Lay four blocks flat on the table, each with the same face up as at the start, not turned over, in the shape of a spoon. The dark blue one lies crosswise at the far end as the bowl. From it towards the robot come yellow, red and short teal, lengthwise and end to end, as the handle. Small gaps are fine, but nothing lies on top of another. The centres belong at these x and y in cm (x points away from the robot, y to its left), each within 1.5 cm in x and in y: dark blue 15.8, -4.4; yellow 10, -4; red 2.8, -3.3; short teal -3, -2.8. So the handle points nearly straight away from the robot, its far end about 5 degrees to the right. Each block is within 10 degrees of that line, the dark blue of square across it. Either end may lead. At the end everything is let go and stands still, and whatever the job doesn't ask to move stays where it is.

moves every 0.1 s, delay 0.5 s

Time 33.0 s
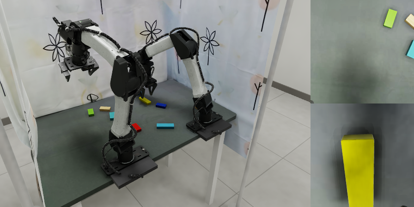C531 R493682568499600500579501561057 L425618495474590536581500559094

R500516499499498499500
R501518498498498497500
R501520498497499496500
R503522497496500495500
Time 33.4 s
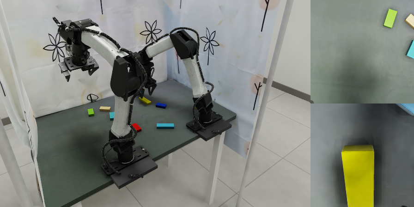C531 R491682569497600501579501562057 L425618495474590536581500559094

R503520497497500495500
R502515497497500496500
R501512498498500497500
R502511498498500497500
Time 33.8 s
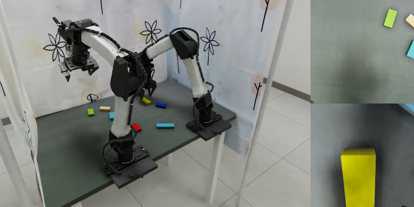C531 R491684569496600502578502563057 L425618495474590536581500559094

R502511498498500497460
R502511498498500497460
R501509499498500498475
R501508499499500498487
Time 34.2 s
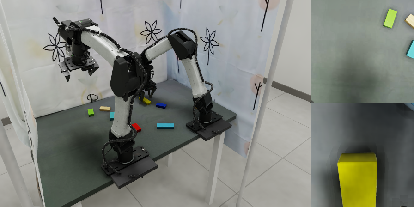C531 R492686568498600500578501563057 L425618495474590536581500559094

R501490499499500498488
R500472499499500498488
R498458494
R497449487
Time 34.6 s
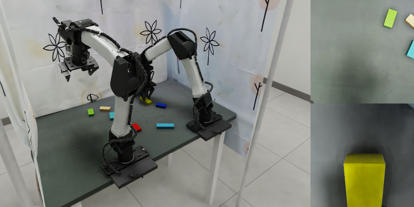C531 R492687568499600500578501563026 L425618495474590536581500559094

R494458467498502498490
R489466451498504498490
R482473436499506499490
R476476430500509500490
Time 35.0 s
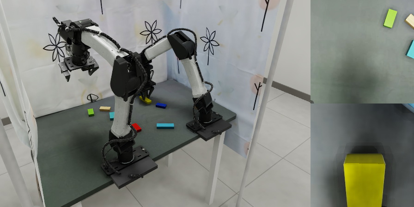C531 R490683569499600500578501563026 L425618495474590536581500559094

R473477429500511501490
R472478430500513502490
R475486438500514501490
R480497443499514500490
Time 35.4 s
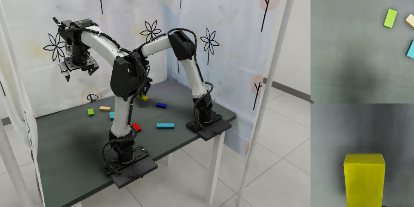C531 R485678558502600499577499564026 L425618495474590536581500559094

R488512459499512498490
R494522471499510497490
R495523486499508499490
R497524493499507500490
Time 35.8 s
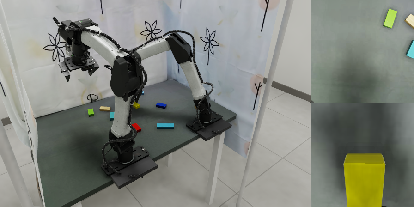C531 R474674535499600500579501562026 L425618495474590536581500559094

R500522496499505500490
R500520496499503500490
R499513496
R499507496
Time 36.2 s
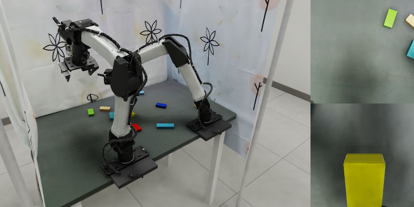C531 R471680524501600500583499556026 L425618495474590536581500559094

R501503496
R502502496
R503502496
R503501496
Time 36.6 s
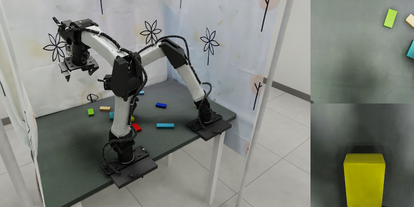C531 R471686524501600500584499554026 L425618495474590536581500559094

R502501496
R502500496
R500499497
hold
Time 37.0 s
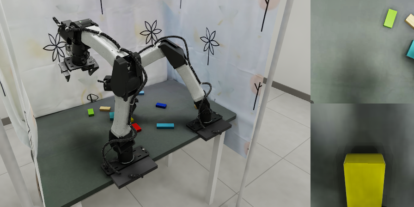C531 R470687524501600500585500553026 L425618495474590536581500559094

hold
hold
R503499494500500501490
R507500488
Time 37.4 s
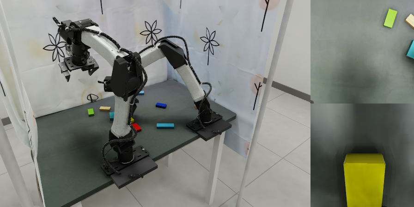C531 R471687523501600500585499552026 L425618495474590536581500559094

R509501485
R510502483
R508502487
R507502492
R506501494
R506501494
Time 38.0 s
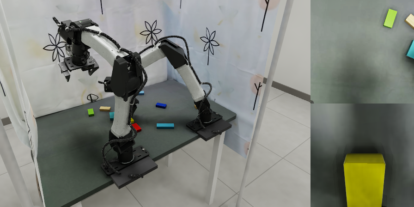C531 R471687522500600501585500552026 L425618495474590536581500559094

R506501495
R506501495
R507504495
R507506495
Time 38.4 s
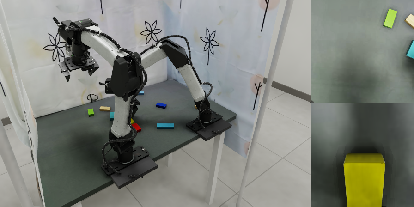C531 R472687520499600501586500552026 L425618495474590536581500559094

R506505497499499498520
R506505498499499497520
R504503499499500497514
R499498503
R494483505501501504500
R490467506501501509500
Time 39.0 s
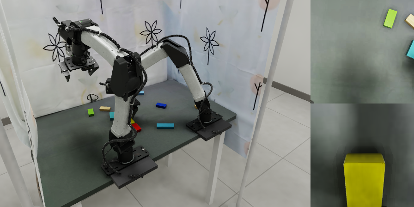C531 R473688519499600501585501552030 L425618495474590536581500559094

R495454510501504506500 L503506503499501500500
R502442515501507503500 L505511506497502499500
R518449528501517501511 L511528515493505498493
R533460539501525500511 L516540524490507498493
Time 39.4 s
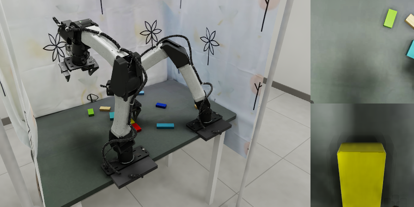C531 R474689517500600499585500553044 L425618495474590536581500559094

R553473553501535498516 L520556532487509498488
R564482558501540497511 L519564537485510498491
R567488558501543497516 L518568540485510498488
R565491558501544498511 L517568541485510498492
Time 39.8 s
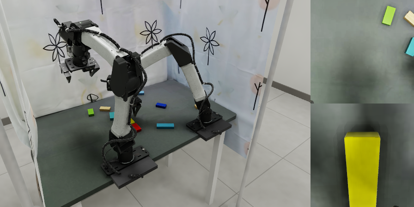C531 R474679518497600498587503550049 L427621497477591534583500556091

R559492553502541499516 L518568541487510498488
R553494548502537499511 L520568541487511497492
R538495536503527500506 L520563538488510497488
R526495527503519500500 L519559535489510496492
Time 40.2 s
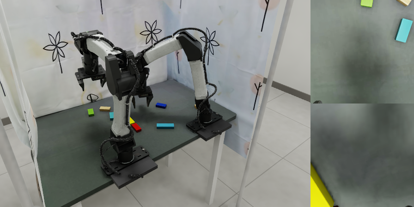C531 R493675534500600498599501514070 L438641507489597521591502541076

R513494517503510501500 L513542525493507497500
R505492513504505501500 L508527519496505498500
R501491511504503502500 L503509513
R500491511504503502500 L501501510
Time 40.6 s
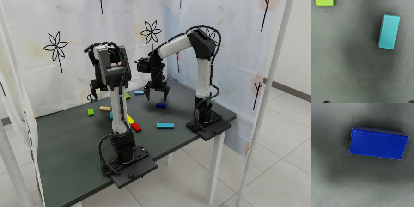C531 R512676548502600497596498473086 L446664519497600505596501527061

R500491510504503502500 L501500507
R500491510504503502500 L502500504
R500491509504502502500 L502501503
R499493508503501502500 L502501503
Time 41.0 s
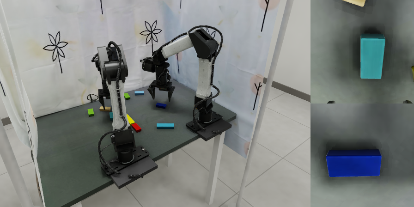C531 R514677550503600496594496467086 L449676525500600498598501522057

R499495506 L502501503
R499497505
R498497504
R498497504 L501500498
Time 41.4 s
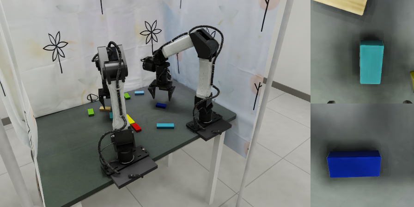C531 R515675551501600497594498465086 L449676526499600499598501521057

R499497503 L500500498
L500500498
L501500498
L501500498
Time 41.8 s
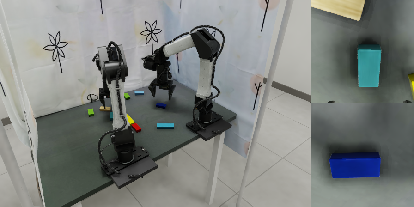C531 R515675551501600498593499464086 L449676527499600499598501521057

L500500498
hold
hold
L501499498
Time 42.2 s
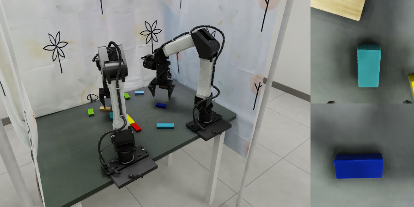C531 R514674552500600499593500464086 L449676527499600499598501521057

hold
hold
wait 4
L501513501
L501525501
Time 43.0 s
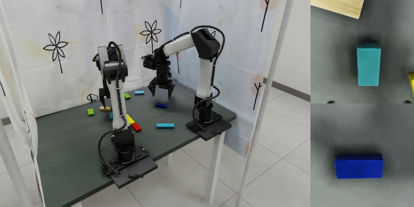C531 R514674552500600500594500465086 L449676527500600498598501520057

L501535501
L502542501
L501537503
L500531506503499501500
L500520507504499501500
L500514505504499501500
L500510503503500501500
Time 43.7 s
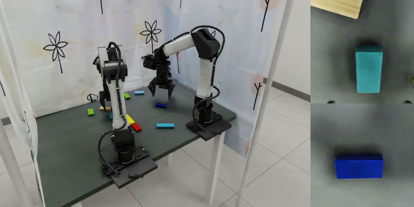C531 R514674552500600500594500465086 L450683525501600496598500520057

L501508501
L501507501
L501507500
L501506500501499500460
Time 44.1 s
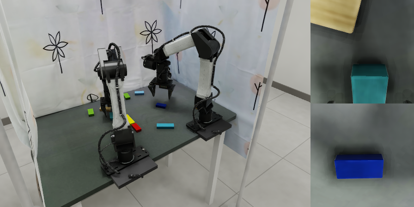C531 R514674552500600500594500465086 L450688526500600497598500520057

L500503500501499500460
L500501501501499500475
L500500501500499500488
L499483505506499502488
